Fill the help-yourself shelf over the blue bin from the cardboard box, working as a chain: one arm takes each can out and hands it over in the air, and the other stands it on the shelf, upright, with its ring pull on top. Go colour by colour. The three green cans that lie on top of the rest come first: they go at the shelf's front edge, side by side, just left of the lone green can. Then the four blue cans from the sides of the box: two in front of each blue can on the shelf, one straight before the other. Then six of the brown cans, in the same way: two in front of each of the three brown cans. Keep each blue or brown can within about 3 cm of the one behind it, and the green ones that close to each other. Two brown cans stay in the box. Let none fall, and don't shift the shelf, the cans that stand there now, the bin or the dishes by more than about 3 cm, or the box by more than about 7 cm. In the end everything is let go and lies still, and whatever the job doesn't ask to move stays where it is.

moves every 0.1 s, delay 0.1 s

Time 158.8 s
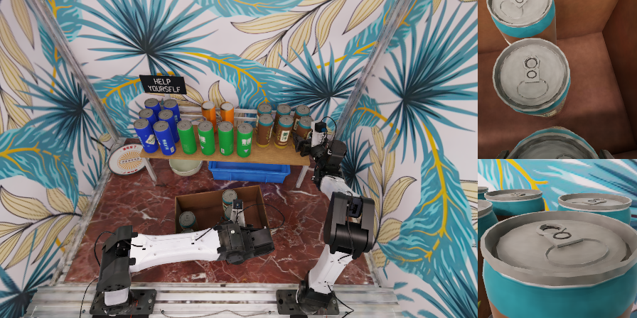C552 R564658413461499592592499539068 L502687323499576565600500500056

R508510480496500501500 L493483503503499500490
R515506463 L496482503504499498490
R521489450502499499500 L498481504504499497490
R520472435506495499500 L498471504504502497490
R515467426507489498500 L499460504504505497490
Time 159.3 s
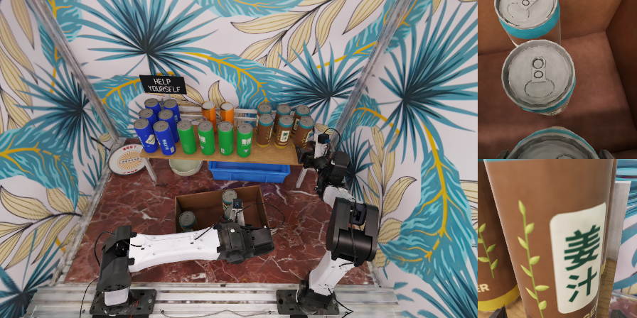C552 R569667402462507592592505538068 L500687322497576565600503500056

R488470424506481499500 L501439504504512496490
R465476426504474499500 L501423503503518496490
R439482436502469500517 L500418502503526497490
R428487443500467500517 L499421501502532498490
R422492449498467501510 L496434503501536500490
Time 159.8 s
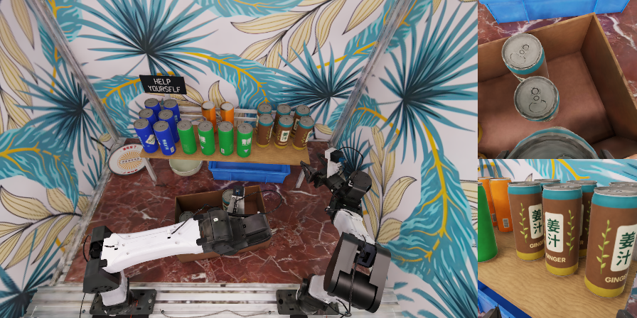C552 R563657375443500582582499557080 L501665323511575566599500483056

R421495452496468501500 L496443506501538501490
R424497453496470501500 L486460523501540500490
R427497454495471501500 L477470537501542498490
R428499458495474501500 L469480549502542496490
R428500463495477500500 L471484553503543494490
